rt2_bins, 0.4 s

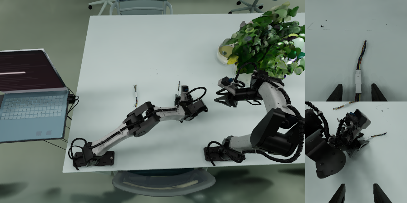R 254 -301 160, 30 70 -65, 91 -42 -3, 41. L 350 -144 16, 91 9 -41, 8 -100 -3, 41. Camera -127 43 858, 46 -2 -89, -4 -100 0

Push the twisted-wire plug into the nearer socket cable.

0 128 128 128 128 128 128 142 93 147 176 127 128 129 141
